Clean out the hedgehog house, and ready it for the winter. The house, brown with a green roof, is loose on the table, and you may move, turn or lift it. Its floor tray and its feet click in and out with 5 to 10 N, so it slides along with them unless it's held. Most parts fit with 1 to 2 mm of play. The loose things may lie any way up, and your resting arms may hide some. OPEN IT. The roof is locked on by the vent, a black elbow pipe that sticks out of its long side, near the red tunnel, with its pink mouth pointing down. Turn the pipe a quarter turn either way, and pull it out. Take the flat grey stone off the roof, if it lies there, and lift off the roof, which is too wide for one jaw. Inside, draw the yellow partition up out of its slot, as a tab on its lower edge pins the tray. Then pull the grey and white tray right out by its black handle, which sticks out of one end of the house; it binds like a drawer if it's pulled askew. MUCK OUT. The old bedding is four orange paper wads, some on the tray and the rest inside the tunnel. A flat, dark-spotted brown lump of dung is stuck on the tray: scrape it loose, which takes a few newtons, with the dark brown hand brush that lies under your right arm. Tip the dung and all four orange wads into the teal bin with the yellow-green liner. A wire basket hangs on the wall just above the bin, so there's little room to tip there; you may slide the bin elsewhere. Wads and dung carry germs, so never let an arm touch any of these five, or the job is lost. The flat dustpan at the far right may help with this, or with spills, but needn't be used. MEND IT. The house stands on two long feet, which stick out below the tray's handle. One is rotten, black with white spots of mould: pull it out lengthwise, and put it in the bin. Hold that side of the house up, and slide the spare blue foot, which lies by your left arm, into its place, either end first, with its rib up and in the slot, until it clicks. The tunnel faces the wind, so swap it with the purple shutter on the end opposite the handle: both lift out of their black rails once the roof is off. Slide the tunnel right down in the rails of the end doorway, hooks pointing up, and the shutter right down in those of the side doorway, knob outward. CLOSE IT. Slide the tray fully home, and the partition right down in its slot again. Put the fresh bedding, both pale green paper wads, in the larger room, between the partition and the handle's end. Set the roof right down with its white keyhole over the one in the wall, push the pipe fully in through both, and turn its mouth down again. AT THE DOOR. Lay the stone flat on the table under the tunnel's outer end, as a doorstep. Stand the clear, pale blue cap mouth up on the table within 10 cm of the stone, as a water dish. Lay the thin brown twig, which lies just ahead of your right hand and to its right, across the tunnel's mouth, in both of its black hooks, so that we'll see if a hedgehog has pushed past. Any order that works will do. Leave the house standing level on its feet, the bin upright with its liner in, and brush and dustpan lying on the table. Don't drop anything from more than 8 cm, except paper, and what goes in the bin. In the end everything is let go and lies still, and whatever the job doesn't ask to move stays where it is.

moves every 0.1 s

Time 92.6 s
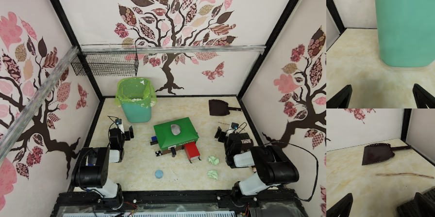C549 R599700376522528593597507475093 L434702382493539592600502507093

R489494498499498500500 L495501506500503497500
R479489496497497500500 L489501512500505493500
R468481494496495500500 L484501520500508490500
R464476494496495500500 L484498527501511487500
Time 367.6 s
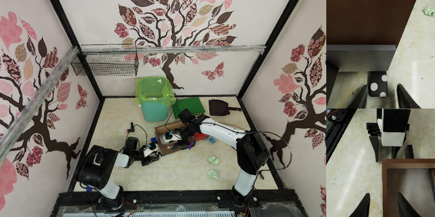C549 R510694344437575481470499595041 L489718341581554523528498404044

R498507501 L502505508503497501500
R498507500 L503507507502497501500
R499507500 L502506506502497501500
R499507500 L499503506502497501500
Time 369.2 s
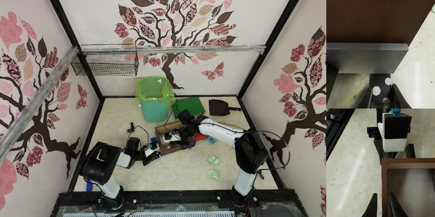C549 R509695344437576481470499595013 L490720343580554526531500405028

R500500500500500500481 L500498501501500500474
R500500499499499500495 L500498501501500500474
R500500499499499500495 L500498501501500500474
R500500499499499500495
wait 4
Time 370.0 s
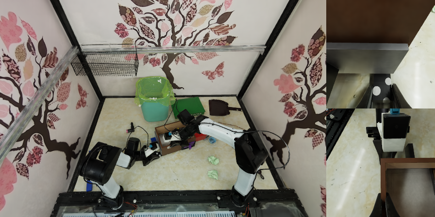C549 R509695344437576481470500595007 L490720343580554526531500405028

R502501500500500499495 L498502500499500501490
R505503502500501498495 L496505499498499502490
R507504502500502497495 L494507497497498502490
R508506503500502496495 L493510495496498503490
R510507504500503494495 L491513494495497504490
R512508504500503493495 L489516492493497505490
R510507503500503494495 L484514491494497504490
R508506503500502495495 L480512491495498504490
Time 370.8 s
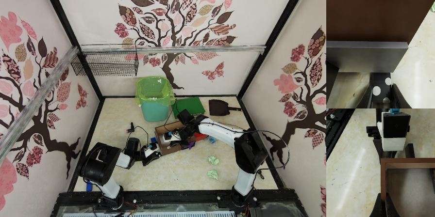C549 R509695344438576480470500595007 L489720342580555526532500405028

R507505502500502496495 L477511490496498503490
R506504502500502497495 L476510490496499503490
R505502501500501497495 L477508490497500502490
R504502501500501498495 L477506491498500502490
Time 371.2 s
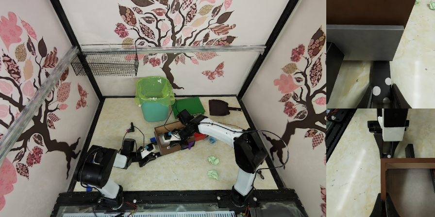C549 R508695344437575479469500595007 L484720341580555526532500405028

R503500500 L478505491499500501490
R502500499501501499495 L480504492
R503498501500501498495 L475504490499501500490
R503497503498501498495 L470503489
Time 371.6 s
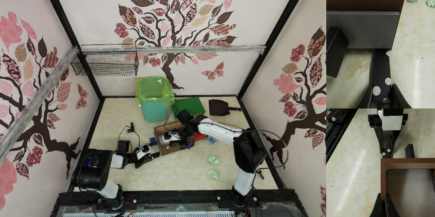C549 R508695344437574479469500595007 L478720339580554527532500405028

R504497503 L464503486
R504497501 L462502485
R504497499 L462502483499502500490
R504497499 L464501482
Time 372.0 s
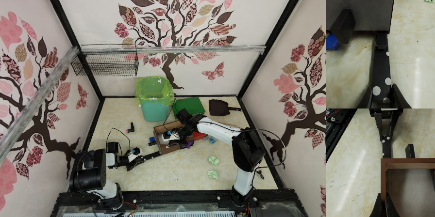C549 R507695345437574479468500595007 L466720336579554528533502406028

R505497499 L475501485499503500490
R506497499 L487502480498503500490
R506497499 L496502477498503499490
R505497500 L500502473496503498490
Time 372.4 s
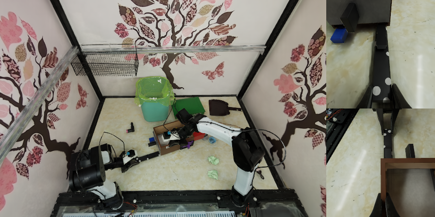C549 R507695345437574478467501594007 L460720334579554530532506405028

R505498501 L503502471495502498490
R504498501500503498495 L505503474494502497490
R503498502500503498495 L507503474493502497490
R503499502500503498495 L508503474492502496490
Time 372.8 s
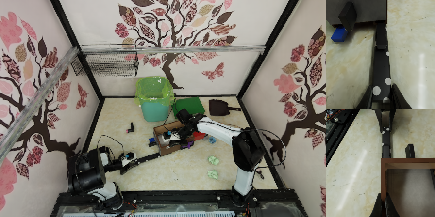C549 R508695344437574477467501594007 L459719331578554532532509406028

R503499502500503498495 L509503472492502496490
R502499502 L510503471491502496490
R502499502 L511503471491502496490
R501498502 L509503474491502496490
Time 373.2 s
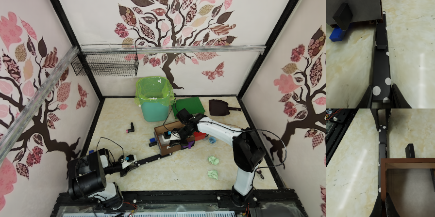C549 R508695344438575477468502595007 L459719329578554532532510406028

R500499502 L509503476490502495490
L509504479490502495490
L509504480490502495490
L508503481490501495490
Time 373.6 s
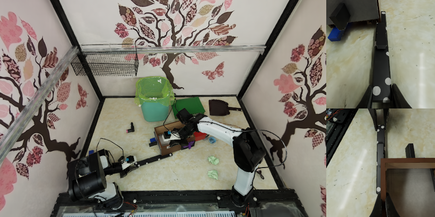C549 R508694344438575478469503595007 L459719327578554531531510405028

L508503481490501495490
L507503483491501496490
L505502489493500497490
L503501494495500498490
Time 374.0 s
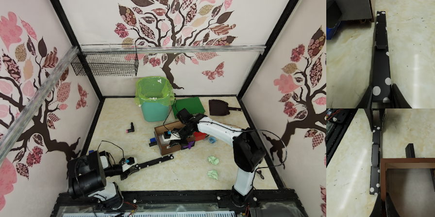C549 R508694344438575478469503595007 L461720324580554527530504405028

L502500496496499498490
L501500497497499499490
L501500498
hold
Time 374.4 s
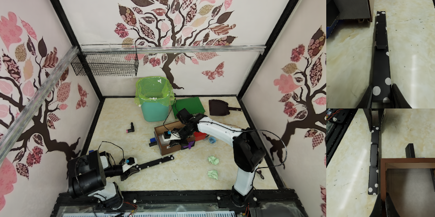C549 R508694344438575478469503595007 L461720323580554526530502405028

hold
hold
L495489498499502501490
L489478496499505503490
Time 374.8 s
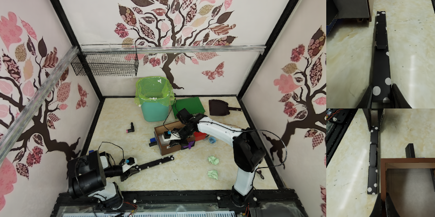C549 R508694344438575478469503595007 L461720322580555525530499405028

L482464498499508506490
L480454499500509507490
L485454497502511511490
L490457494503512514490
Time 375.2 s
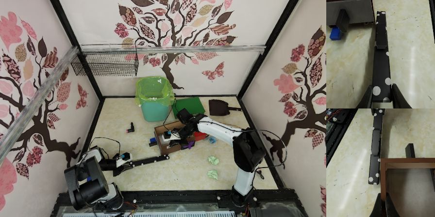C549 R508694344438575478469503595007 L453708324574564521523505403028

L494461493505513517490
L494463496506512519490
L495464497508511520490
L495463498510510520490
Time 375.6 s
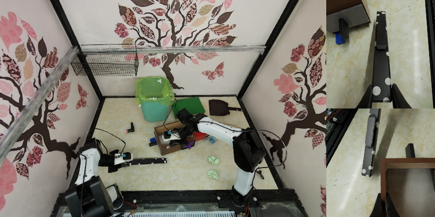C549 R508694344438575478469503595007 L451698323561577519509517402028

L495461498512507520490
L495459499513506520490
L495457498514503520490
L495454498516501520490
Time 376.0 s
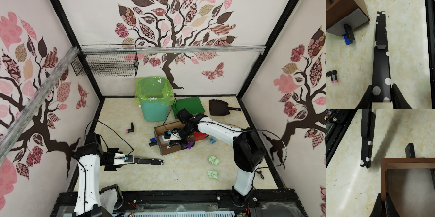C549 R508694344438575478469503595007 L450686322545585526496531405028

L494450496518497518490
L494446495520495517490
L493443493521490514490
L494440493522488511490
